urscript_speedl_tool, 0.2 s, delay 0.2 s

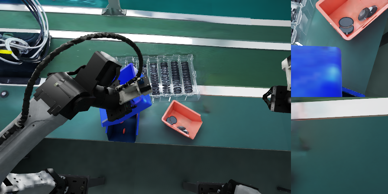R 362 509 203, 3 90 43, 100 1 -8, 38. L -39 556 198, 55 82 12, 28 -5 -96, 3. Camera 803, 0 93 38, 100 0 0

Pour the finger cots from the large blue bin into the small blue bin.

speedl(in_tool([0.000, 0.000, 0.000, 0.00, 0.00, 0.00]), a=5) # right
rq_move(148) # right
speedl(in_tool([-0.174, -0.205, 0.059, 0.23, -0.67, -0.47]), a=5) # left
rq_move(255) # left
